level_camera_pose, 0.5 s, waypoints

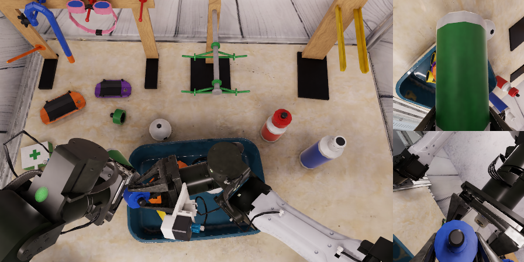R -113 525 56, -97 3 -25, -16 -84 52, 46. L -148 543 82, 29 90 33, 46 -44 78, 58. Camera 754, 0 94 34, 100 0 0
R472631264403503475484416552046 L463636271529590533546456578058

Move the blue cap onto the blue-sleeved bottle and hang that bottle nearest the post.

R474626259405501470484414548031 L459637273523591535544458579041
